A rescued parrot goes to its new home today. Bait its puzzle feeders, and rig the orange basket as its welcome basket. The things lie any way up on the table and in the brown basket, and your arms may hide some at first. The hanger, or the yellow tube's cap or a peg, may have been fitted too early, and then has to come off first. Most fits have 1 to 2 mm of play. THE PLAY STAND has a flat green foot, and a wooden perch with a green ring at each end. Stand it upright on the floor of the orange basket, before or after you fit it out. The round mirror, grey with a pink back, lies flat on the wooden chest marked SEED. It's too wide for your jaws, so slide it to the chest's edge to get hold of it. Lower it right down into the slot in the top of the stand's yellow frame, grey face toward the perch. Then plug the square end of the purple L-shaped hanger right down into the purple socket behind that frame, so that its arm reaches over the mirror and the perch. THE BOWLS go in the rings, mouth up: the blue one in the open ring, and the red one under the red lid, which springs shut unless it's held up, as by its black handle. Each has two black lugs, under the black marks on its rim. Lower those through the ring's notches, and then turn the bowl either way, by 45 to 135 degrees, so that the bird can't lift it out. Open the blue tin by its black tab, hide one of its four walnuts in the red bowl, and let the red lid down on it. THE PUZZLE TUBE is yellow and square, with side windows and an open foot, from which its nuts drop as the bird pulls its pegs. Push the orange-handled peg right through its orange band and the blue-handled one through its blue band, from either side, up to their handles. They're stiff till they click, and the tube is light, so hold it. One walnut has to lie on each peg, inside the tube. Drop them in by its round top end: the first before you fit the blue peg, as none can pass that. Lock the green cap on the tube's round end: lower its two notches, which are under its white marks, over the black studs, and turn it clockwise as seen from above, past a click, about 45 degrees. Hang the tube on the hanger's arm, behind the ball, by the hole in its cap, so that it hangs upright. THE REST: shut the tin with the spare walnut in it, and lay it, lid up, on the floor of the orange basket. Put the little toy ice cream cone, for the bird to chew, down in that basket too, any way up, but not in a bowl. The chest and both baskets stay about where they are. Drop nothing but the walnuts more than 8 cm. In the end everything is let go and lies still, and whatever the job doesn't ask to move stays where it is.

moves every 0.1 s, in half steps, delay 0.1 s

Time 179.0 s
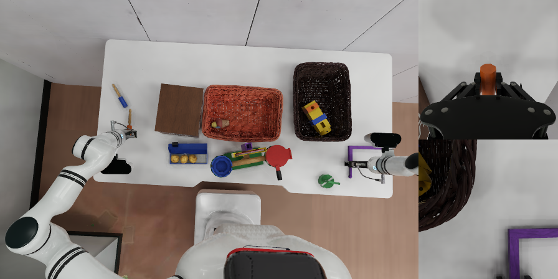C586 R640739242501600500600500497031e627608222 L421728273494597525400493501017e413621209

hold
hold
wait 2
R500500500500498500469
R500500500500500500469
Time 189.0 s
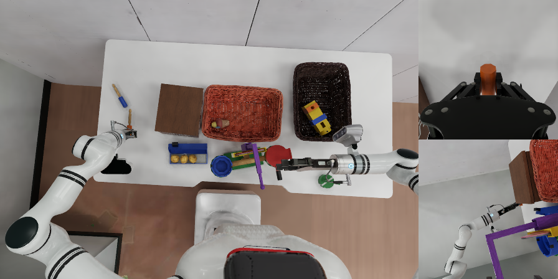C586 R551672244400506501505597477058e632624213 L421728273494597525400493501017e413621209

R532522534473526489500
R533522536473526489500
R531522537473526489500
R530522535475526490500
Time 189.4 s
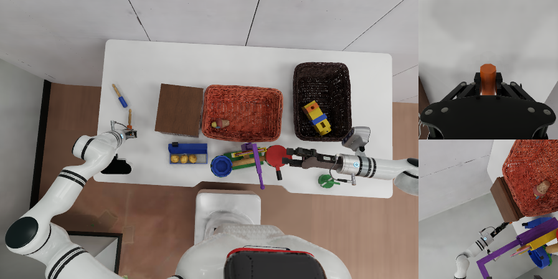C586 R556676251402515516506590457058e636619209 L421728273494597525400493501017e413621209

R532522534475526490500
R532524534472526490500
R532522534473526489500
R530522535475526490500
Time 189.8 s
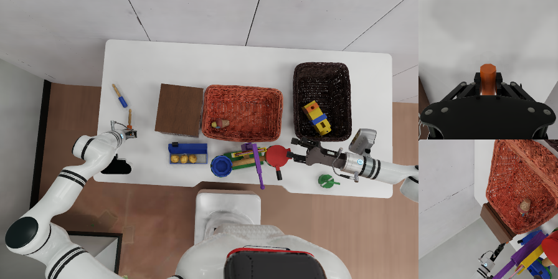C586 R561681257408525529503579439058e639614207 L421728273494597525400493501017e413621209

R530520535475526490500
R529522534475526490500
R529520534476528489500
R531522532476528489500
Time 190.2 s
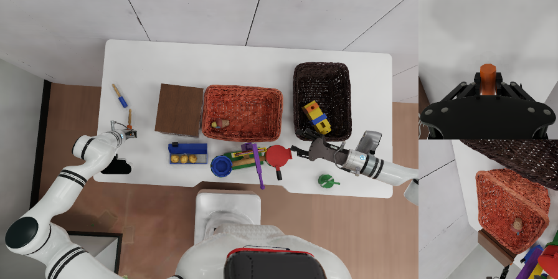C586 R566685263416537539495567426058e640608205 L421728273494597525400493501017e413621209

R532522534475528490500
R532522534476528489500
R530520531477528491500
R531520530477528491500
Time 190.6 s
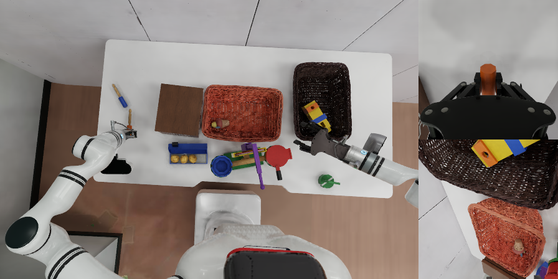C586 R571690269426549546484554418058e640603205 L421728273494597525400493501017e413621209

R531522530477528491500
R531520530477528491500
R531520530479530490500
R531520530479530490500
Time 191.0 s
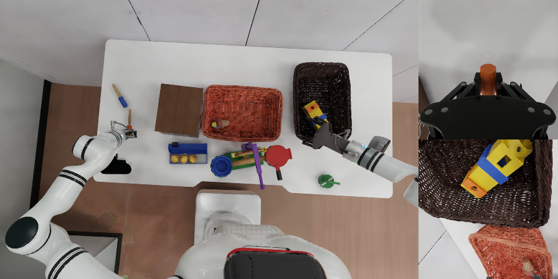C586 R577695275440562551468540414058e639598207 L421728273494597525400493501017e413621209

R529520526480530491500
R531520525482530490500
R530520524480532491500
R530522521480530491500
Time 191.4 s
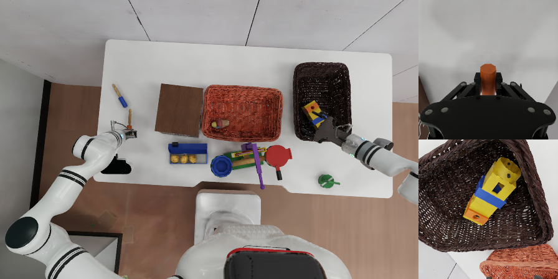C586 R584700280456573552451530418058e637595210 L421728273494597525400493501017e413621209

R526520521481530493500
R528522520481530493500
R529522519482530490500
R528518520482530490500
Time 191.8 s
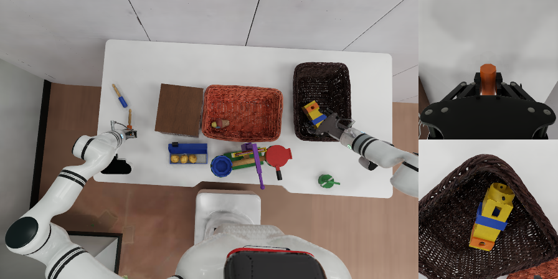C586 R591704283472582549435521427058e633594215 L421728273494597525400493501017e413621209

R525520517483532492500
R523518516486530493500e467500534
R517518511487524494500
R514514507490518495500
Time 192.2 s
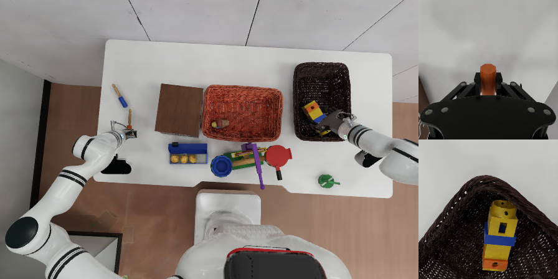C586 R596708286486588544423518439058e627593221 L421728273494597525400493501017e413621209

R505512508493512497500
R506514506496508498500
R505514504496506498500
R505514504496506498500
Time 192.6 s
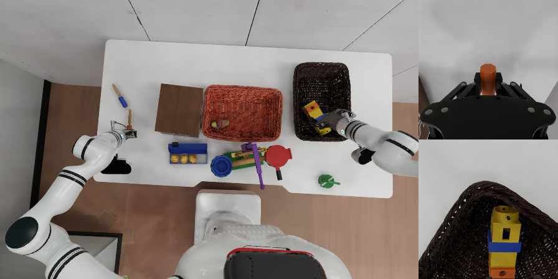C586 R598711287492591541418517446058e623594225 L421728273494597525400493501017e413621209

R505514504497506499500
R505514504497506499500
R504510502
R500504500
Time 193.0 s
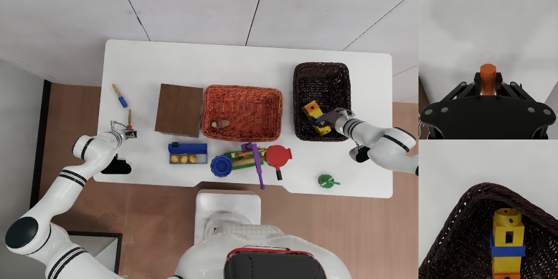C586 R600714289495592539416517449058e622596226 L421728273494597525400493501017e413621209

hold
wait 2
R498524508
R498542516
R493544512
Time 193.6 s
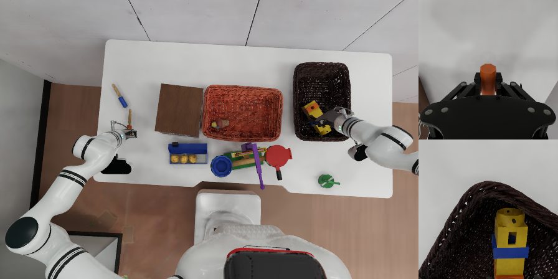C586 R600716290496592539416517449058e621599227 L421728273494597525400493501017e413621209

R492536510
R494530509
R495526508
R496518505
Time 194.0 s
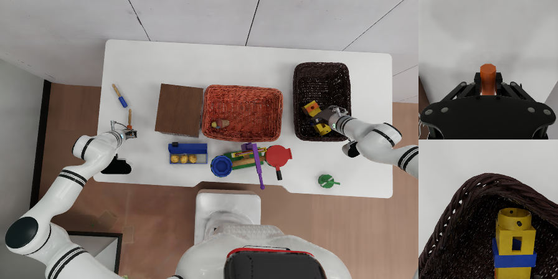C586 R600723292495592539416517449058e619606229 L421728273494597525400493501017e413621209

R498514504
R498512504
R498514504
R498516504
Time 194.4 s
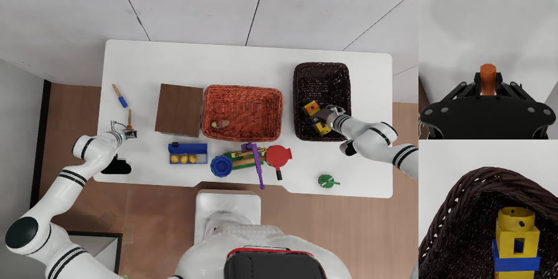C586 R599726294495592539415517449058e618609229 L421728273494597525400493501017e413621209

R499514503
R498508501
hold
hold
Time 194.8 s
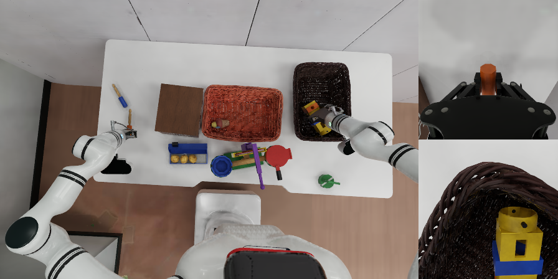C586 R599728294495592539415517449058e618611229 L421728273494597525400493501017e413621209

hold
hold
R500500500497500499460
R500500500497500499460
R500502500500502500460
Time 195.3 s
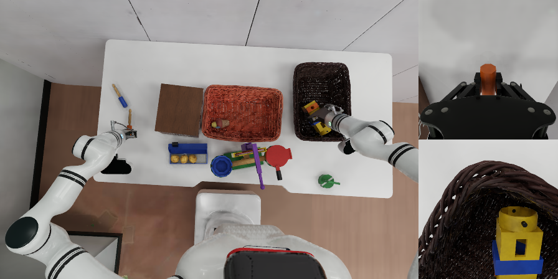C586 R599728294495592538416517449045e618611229 L421728273494597525400493501017e413621209

R499502498500500500460
R498502497499498498460
R501502497500500500460
R498492501 L507492500502506499490
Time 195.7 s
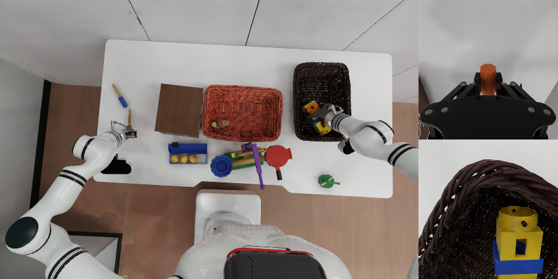C586 R599728295495592539415517449044e617611230 L421728273494597525400493501017e413621209

R499484506 L516484502504514499490
R498460516 L524470504509522499490
R499440527 L529462505512528500490
R495426529502502503490 L531460504512530500490
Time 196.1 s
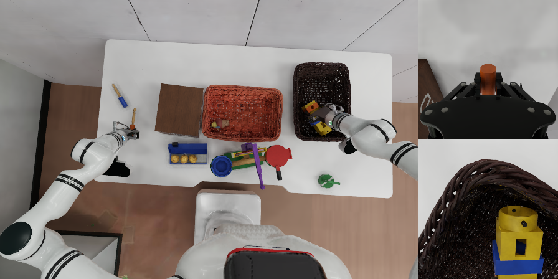C586 R598726294495593537416516449044e618610230 L424725274497596528401494511017e411619207

R490422525503504505490 L531464504510530501490
R495444518502504503490 L520476501507520500490
R483446511503506508490 L518478502506516498490
R469440504504510514490 L523474502506520498490
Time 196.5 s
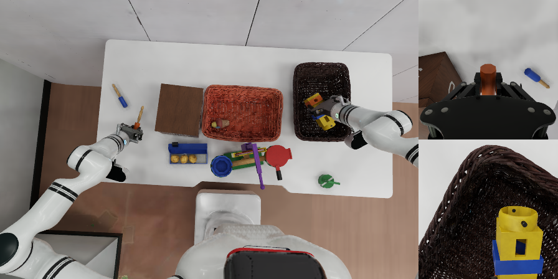C586 R595712297492592538414513451044e619601229 L431717275504593536405492531017e409614203

R466436506505510516490 L525472505509520499490
R462436511506510517490 L524474504509520499490
R455438508504514521490 L525474502507522500490
R452440507504512521490e516482485 L525474502507520500490
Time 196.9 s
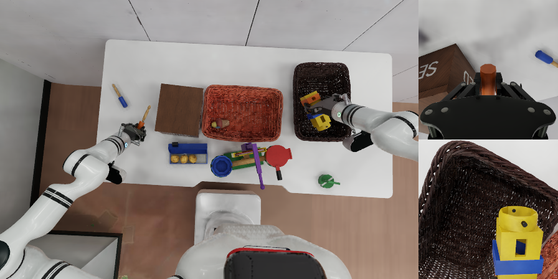C586 R587702297484591539409503458044e622595226 L436712276510591539411491545017e407611201

R452444507504512521490e516488485 L528472503509520499490
R453452502501512521490 L528472503508522497490
R455456501500510522490 L525474502506520498490
R447454503501510523490 L527474504508520497490
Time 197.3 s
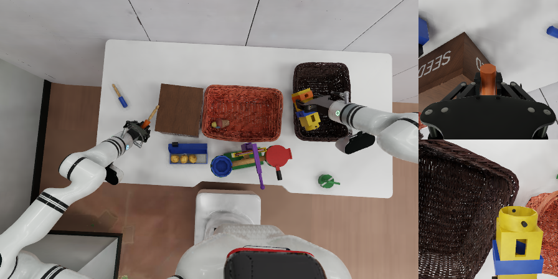C586 R576692296473587542407488465044e624592224 L442707276518589542419488558017e407608199

R445458503499510524490 L531474504509524499490
R446462504500508522490 L525476502506518498490
R447462506500510522490 L527476501506520498490
R441462501499510524490 L530474502509522499490
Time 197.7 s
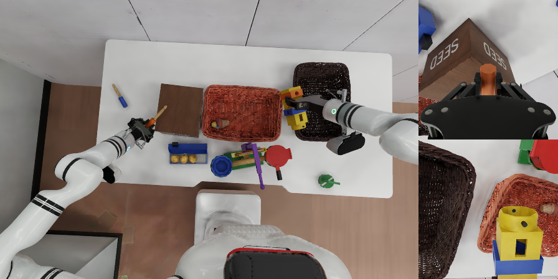C586 R565685296462582542408473472044e625592223 L448702277525587543430485570017e406606198

R441462505499508524490 L527476501508518497490
R445466503499506524490 L527476501508520497490
R440468499498508525490 L530476502509522499490
R443472497496506524490 L524480501506518498490
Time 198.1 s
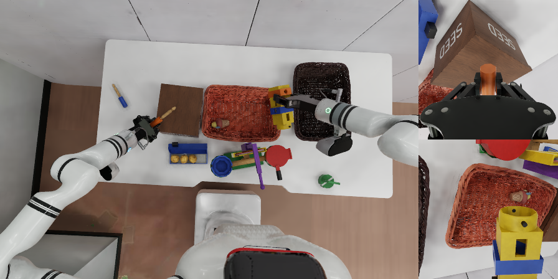C586 R553678295451576543413457477044e625593223 L454696278533583544442481579017e406605197

R440470496498504523490e504520502 L528480499506520498490
R436472494496506527490 L531478499506522498490
R443478489498504523490 L529480500506518498490
R445476488496504524490 L529480500508518497490
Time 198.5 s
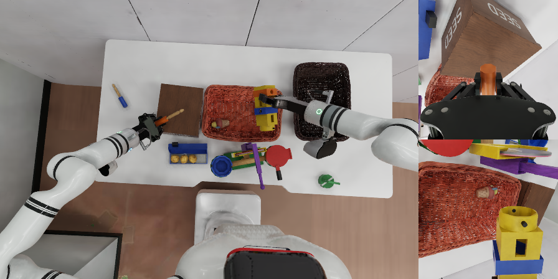C586 R542673294441569543420443481044e626596223 L459692278539581543454477585017e406606197

R438470486496504527490 L533478500508524497490
R441474486498504525490 L529482498505520497490
R444474479499502524490 L529482500506518498490
R441472476498500525490 L533478500508522497490
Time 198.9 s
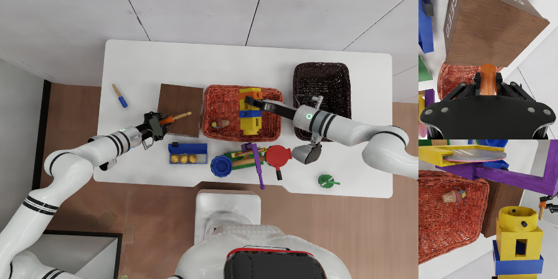C586 R529668290430558543432428485044e626600224 L466688278547578541468472590017e406608197

R446474476496500524490 L530478502508520497490
R448472472498500525490 L527480501505518497490
R448470465498500525490 L528478499506518498490
R451472465496500524490 L526476500506516498490
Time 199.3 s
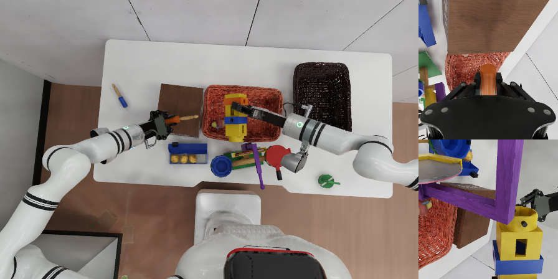C586 R518663284421546541445418487044e626605224 L471683278553576538481467593017e407610198

R471482481498500516490 L518486498504510499490
R479484483499500513490 L510486501502506499490
R480484480500500512490 L509484499
R477484476500498512490 L507482500502504499490
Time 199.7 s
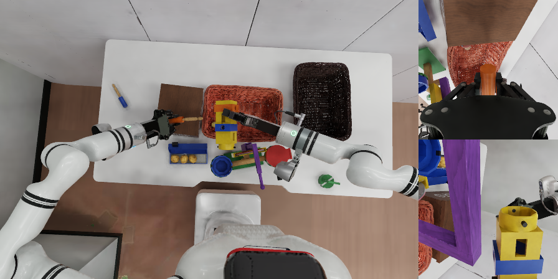C586 R512660279416538540455412488044e626609223 L474680278556575536487465593017e407610199

R483486485501500509490 L504486499
R485488488500500507490e497500502 L504490499
R486488490500500507490 L503492501502502499490
R488486493502500506490 L504490499
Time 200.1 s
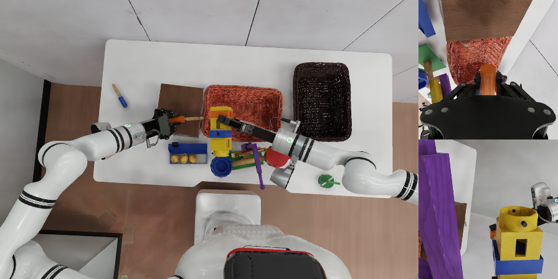C586 R508658275414533539460409488044e626611223 L475678278557574535489464593017e407609200

R490490492 L502492499
R490490492501500504490 L501494497500502500490
R491486494502500506490e501508497 L502494499
R496490498
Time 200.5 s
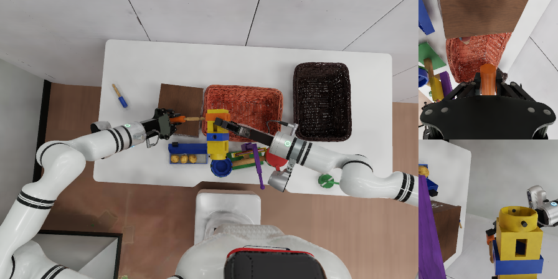C586 R506657273413531539462408488044e625611224 L475676277558574535490464593017e407609200

R498494501
R499496503
R498496501
R499496503
R499496503
R499496503
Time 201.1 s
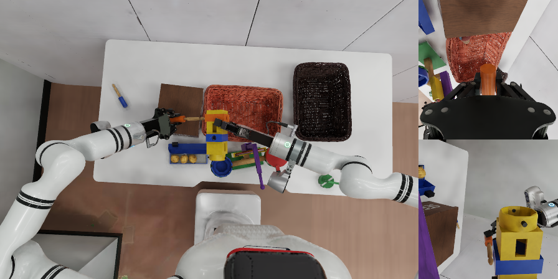C586 R506656272413530539464408488044e626612223 L476676277558574535490464593017e407608200

hold
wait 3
L494488499
L491476497
L492468495
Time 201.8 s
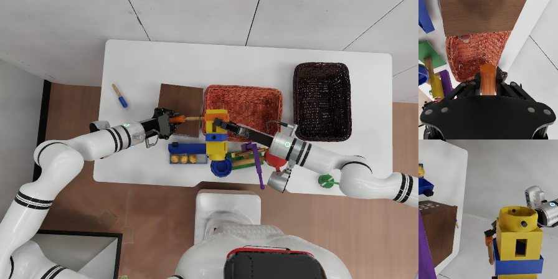C586 R506656272413529539464408488044e626612223 L476675277558574535490464593017e407608200

L495468492
L506478494
L511490495
L517494496
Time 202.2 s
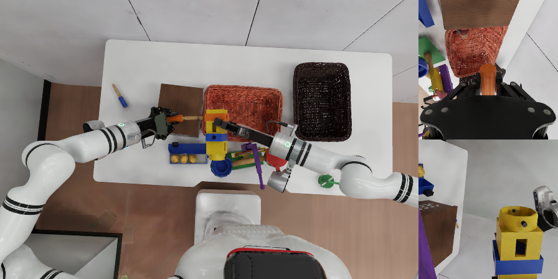C586 R506656272413529539464408488044e626612223 L475669277558574535489464593017e406604198

L516494499
L516496499
L516496499
L521494499
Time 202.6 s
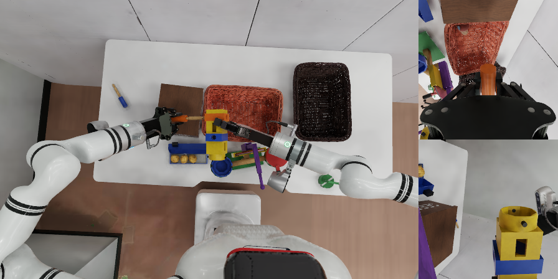C586 R506656272413529539464408488044e626612223 L478667276558574535490464593017e407603200

L523492499
L528490499
L529488498
L532488498
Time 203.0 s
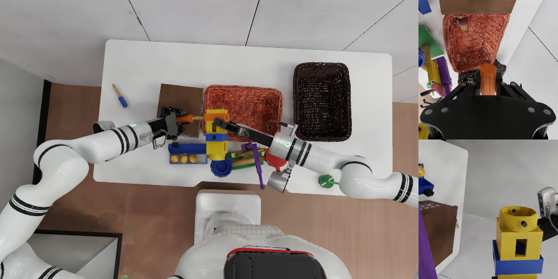C586 R506656272413529539464408488044e626612223 L482666276558574535489464593017e407602201

L532488498
L528490499
L525490498
L516494499
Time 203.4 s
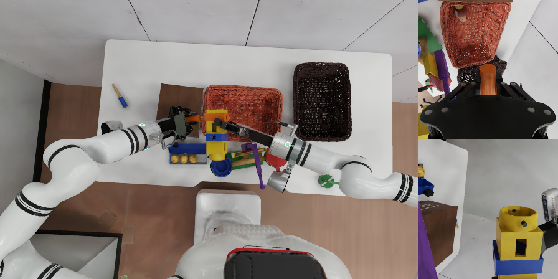C586 R506656272413529539464408488044e626612223 L489663276558574535489464593017e408600204

L513496498
L513496498
L511496498
L515496497
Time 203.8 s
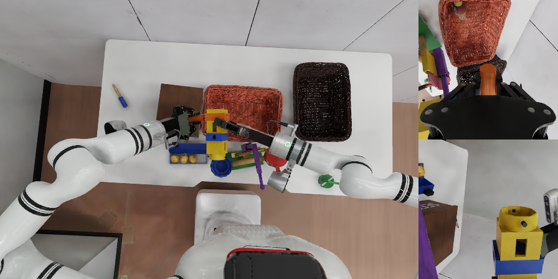C586 R506656273413529539464408488044e626612223 L491663276557574535489464593017e409599206

L517494496
L521492496
L519492497
L513496498
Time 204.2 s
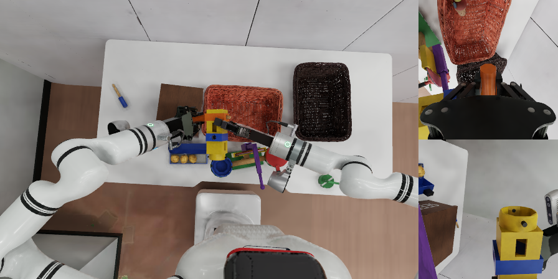C586 R506656273413529539464408488044e626612223 L493662276557574535489464593017e410598207

L509498496
L508498497
L508498497
L509498496
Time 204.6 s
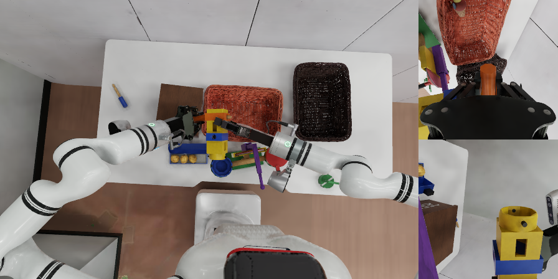C586 R506656273413529539464408488044e626612223 L493662276557574535490464593017e410598208

L509498496
L508498497
L508496497
L508496497
L508496497
L508496497
L508498497
L508498497
L508496497501502497528
L508496497501502497528
L503498498499500498522
L493506500498500501505
L494504502
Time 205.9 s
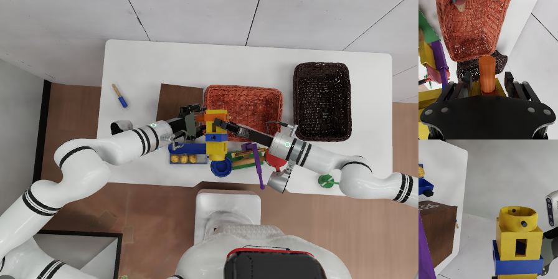C586 R506656272413529539464408488044e626612223 L495661275559573535490464593043e410598208

L496502501
hold
R505506504495502503490 L496492498
R507510507488502508490 L493482497
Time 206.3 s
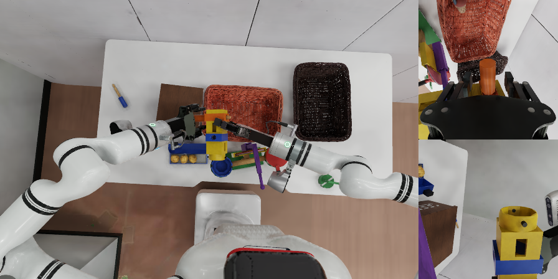C586 R506656273412529539464407488044e626614223 L494661275559573534490464593043e410598207

R514524510477504513490 L487470494
R518536510468506516490 L482466490499500503500
R520542509463506517490 L483480485500504507500
R517536508463506517490 L485496481499508510500
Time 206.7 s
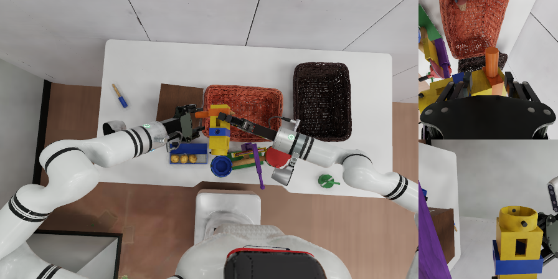C586 R509659276411527537473404503044e627629216 L492655274558574534491464593043e409595206

R518530512465506516490 L489520476499514513500
R519528514464506514490 L492536474498518516500
R517526515464506511490 L496554472498520518500
R516524513466504510490 L500562471499522520500
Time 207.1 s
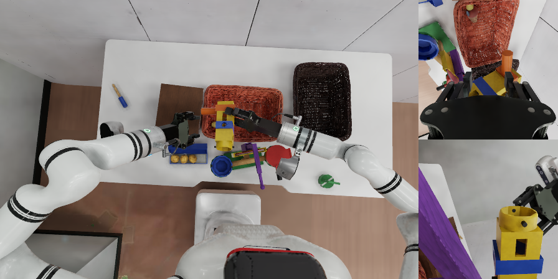C586 R513665279410527535483406529044e625637212 L490661269553580528504465594043e410595206

R510512508478502507490 L504542481499516513500
R510512508477504505490 L504542481499516513500
R514516510470504505490 L499556477498518516500
R514514510481502503490 L500542478498516511500
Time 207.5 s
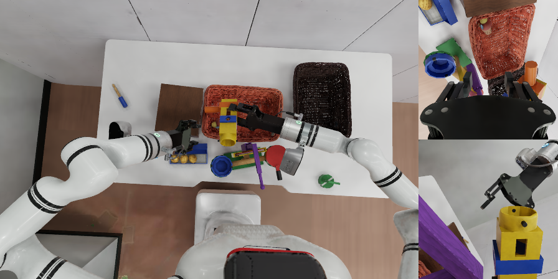C586 R515668281410528533488411544044e624638213 L489670265548585522517467593043e412597210

R513510508481502503490e496500505 L502542482499516513500
R515512509472504504490 L497556478499520517500
R510510508479504501490 L501542480499516513500
R510508505479504501490 L501542483499516513500
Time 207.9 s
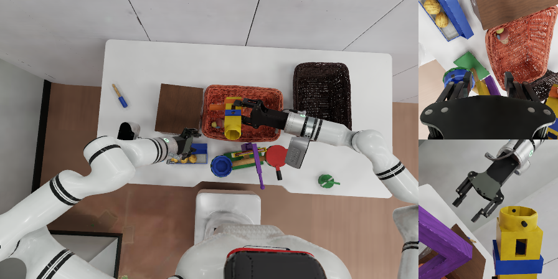C586 R519671284410532530493421561044e623636215 L488682260539591514533472590043e414601215

R514512507471506502490 L496556479498520518500
R513510508479504501490 L500540481498514511500
R510506505479504501490 L500538486499516513500
R514508503471506502490 L494556480498520518500
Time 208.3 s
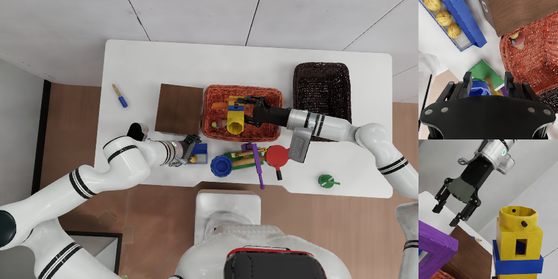C586 R521673285411535528496431572044e622634217 L488690256532594510543476587043e417604219

R512504504482504502490 L499540484499514513500
R510504505482506502490 L500538486500516512500
R511506502471508502490 L492554481499522517500
R515506505466510503490 L494566476496524519500
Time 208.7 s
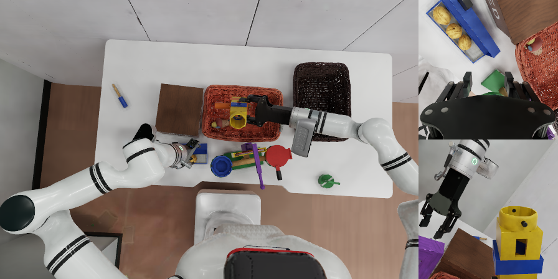C586 R523675286411538525501447585044e622631219 L485700253521598505557483581043e421608224

R514502503469510504490 L496564479496522519500
R510502501482506502490 L500538486499514513500
R507502500484506501490 L501532490499512510500
R506502498478508503490 L496536491498514511500
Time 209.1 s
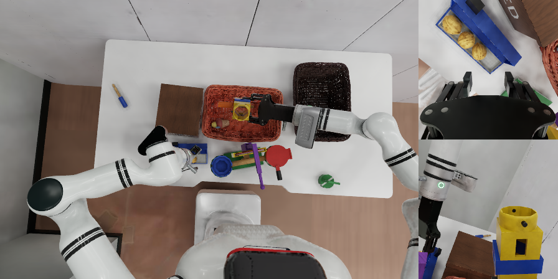C586 R525676287412541524508464593044e622629221 L484711249510599502567492573043e428614229

R507500500481508503490e502500499 L497538488498514511500
R507500500489504502490e501504497 L501522494500508507500
R505504497491504501490 L499518496501506504500
R502504496488504500490 L499518498499506503500
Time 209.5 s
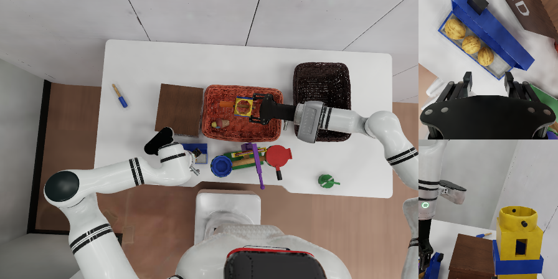C586 R526676287412542523513475596044e622628221 L483717247504600500573497568043e432617232

R503500498491504501490 L499520496499504503500
R504498499491504501490 L499518496499502503500
R503500498491504501490 L499516496499504503500
R503500501494504502490 L499516498
